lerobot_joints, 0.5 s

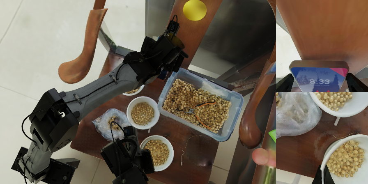R joints 53 66 36 -51 18 19, 157 -93 55, 34 -8 -94, 48 -84 24, 5. L joints -32 126 103 -26 -18 -20, 518 -54 116, 69 -8 -72, -11 -99 1, 92. Camera 165 -81 871, 23 8 -97, 34 -94 0
{"right_j1.pos": 52.6, "right_j2.pos": 65.6, "right_j3.pos": 35.7, "right_j4.pos": -51.2, "right_j5.pos": 18.3, "right_j6.pos": 19.3, "right_grip.pos": 5, "left_j1.pos": -32.1, "left_j2.pos": 125.9, "left_j3.pos": 103.4, "left_j4.pos": -26.1, "left_j5.pos": -17.5, "left_j6.pos": -19.5, "left_grip.pos": 100}

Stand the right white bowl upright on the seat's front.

{"right_j1.pos": 52.6, "right_j2.pos": 66.2, "right_j3.pos": 33.5, "right_j4.pos": -50.6, "right_j5.pos": 18.9, "right_j6.pos": 19.3, "right_grip.pos": 29, "left_j1.pos": -32.1, "left_j2.pos": 125.9, "left_j3.pos": 103.4, "left_j4.pos": -26.1, "left_j5.pos": -17.5, "left_j6.pos": -19.5, "left_grip.pos": 100}
